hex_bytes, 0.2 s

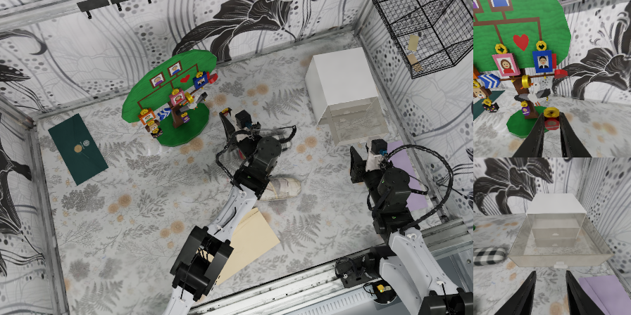R 349 984 314, -16 37 91, 99 1 17, 44. L -28 923 394, -56 5 83, 83 7 55, 19. Camera 1112, 0 96 28, 100 0 0

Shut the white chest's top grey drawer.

7F780480280080080086373B7E78AE87577D7A6FFF
